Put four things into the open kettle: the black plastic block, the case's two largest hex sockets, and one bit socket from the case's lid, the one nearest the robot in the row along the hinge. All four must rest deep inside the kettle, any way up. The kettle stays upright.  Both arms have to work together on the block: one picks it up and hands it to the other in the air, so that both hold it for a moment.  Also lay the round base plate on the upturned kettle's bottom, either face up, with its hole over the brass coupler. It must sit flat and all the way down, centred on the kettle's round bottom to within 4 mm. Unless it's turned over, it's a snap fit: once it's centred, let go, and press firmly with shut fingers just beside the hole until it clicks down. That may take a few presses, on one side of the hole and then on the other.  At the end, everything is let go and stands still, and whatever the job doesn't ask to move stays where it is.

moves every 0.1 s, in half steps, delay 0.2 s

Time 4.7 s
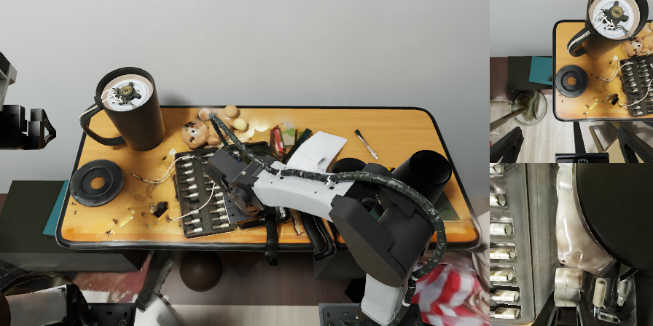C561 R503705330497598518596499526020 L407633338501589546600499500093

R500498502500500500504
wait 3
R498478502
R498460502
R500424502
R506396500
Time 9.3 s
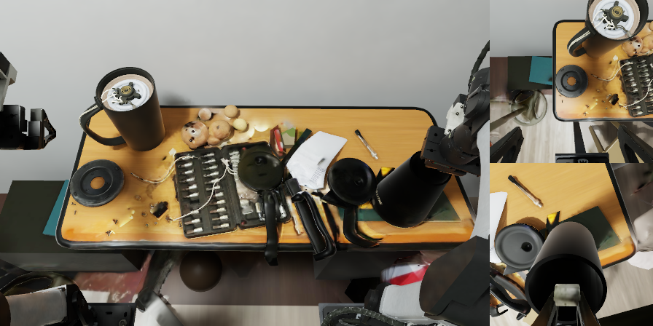C561 R595661337509597521593499463020 L407633338501589546600499500093

R503524508
R500514504500500500514
R500514498496502500512
R498516496496502502508
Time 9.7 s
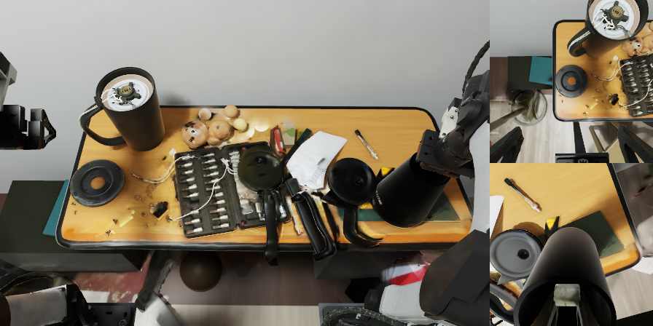C561 R596665340510597523593499463022 L407633338501589546600499500093

R498516494
R498516494
R498514494
R498508496
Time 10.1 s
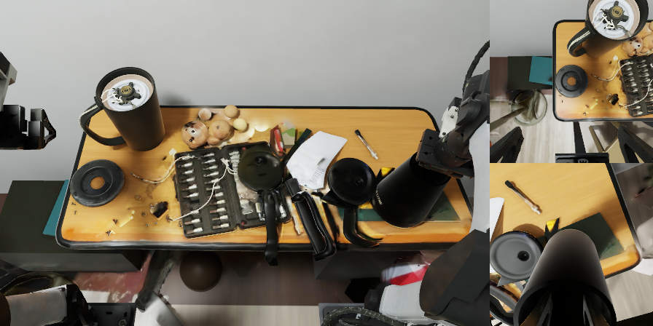C561 R596665340510597524593499463032 L407633338501589546600499500093

R498506498
hold
hold
hold
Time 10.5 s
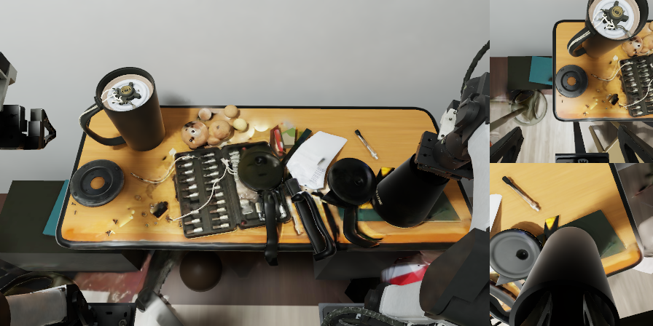C561 R596667339510597522593499463032 L407633338501589546600499500093

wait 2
R498482496
R497464492
R493434484
R491410481
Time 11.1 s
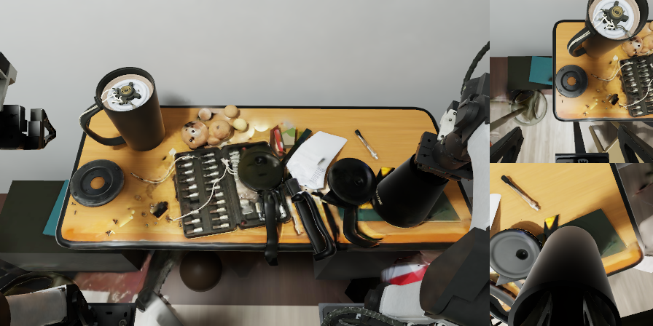C561 R596667339509597522593500462032 L407633338501589546600499500093

R458416479498494500500
R426434477496488500500
R392464477492482501500
R378476480494480498500
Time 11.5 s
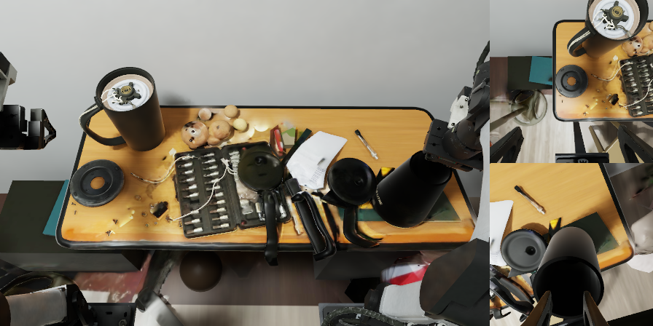C561 R594656339509597524593500463032 L407633338501589546600499500093

R375488485498482498500
R375498489500484496500
R373522491500484496500
R373542491500484496500
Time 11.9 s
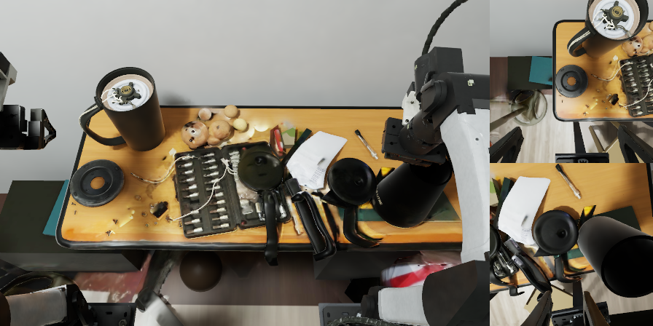C561 R572654338504598521598501479032 L407633338501589546600499500093

R373554497502486496500
R372558507504486498500
R371562517506484498500
R369564519506484498500
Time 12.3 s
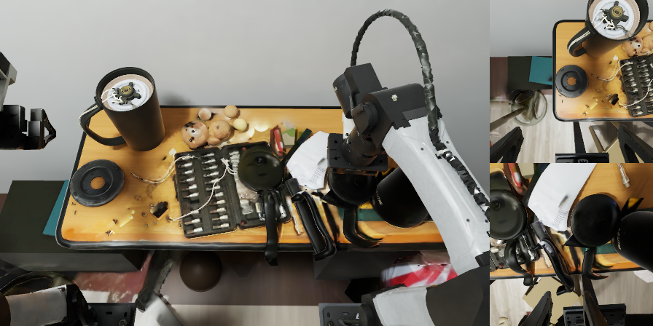C561 R548662335501598518600500494032 L407633338501589546600499500093

R365562519508482497500
R363560519508482499500
R367564519508482501500
R371562521508482501500
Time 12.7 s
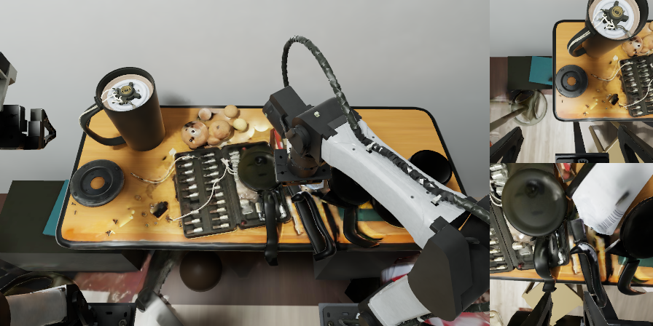C561 R529672336500599516600499507032 L407633338501589546600499500093

R397558519512488503500
R421558515512492505500
R455548511512498505500
R476546508510500501500
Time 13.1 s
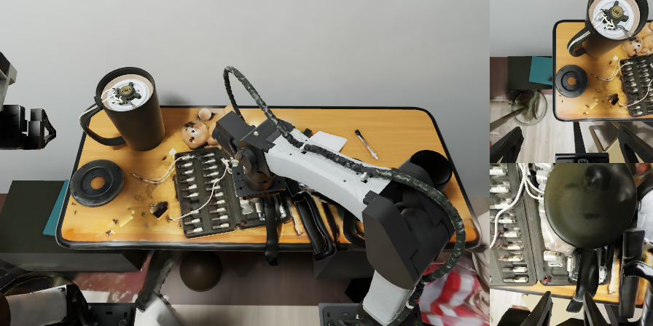C561 R507688335499599514598498519032 L407633338501589546600499500093

R490528507508502499500
R493510509508500499500
R495500510508500497500
R498498506506500498500
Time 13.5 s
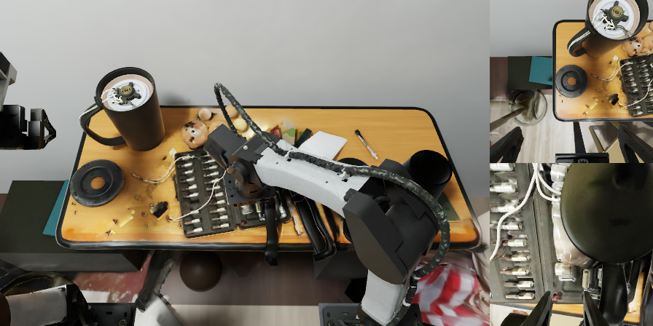C561 R503695335497599516598500519032 L407633338501589546600499500093

R500498504506500496500
R502500504504500496500
hold
hold
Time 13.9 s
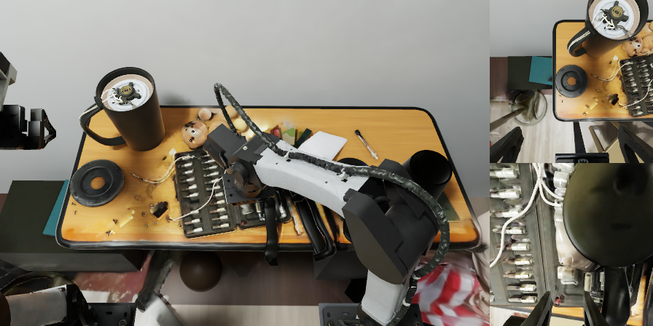C561 R503695336496598517598500519032 L407633338501589546600499500093

hold
hold
hold
hold
